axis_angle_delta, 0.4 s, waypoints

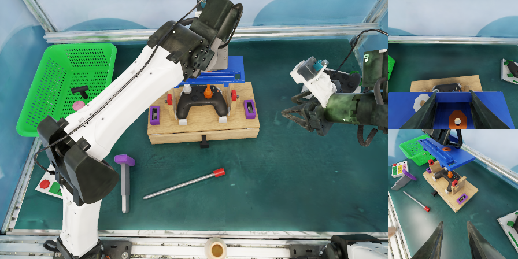R 309 -190 236, 47 60 -65, 78 -62 -1, 40. L 459 4 253, 72 -5 -69, -3 -100 5, 52. Camera 2 6 708, 47 5 -88, 2 -100 -5

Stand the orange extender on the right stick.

right rotation: -0.14 -0.98 0.12 0.1; gripper: 4.0
left position: 0.4 0.8 -1.1; rotation: 0.55 0.03 0.84 5.7; gripper: 4.6
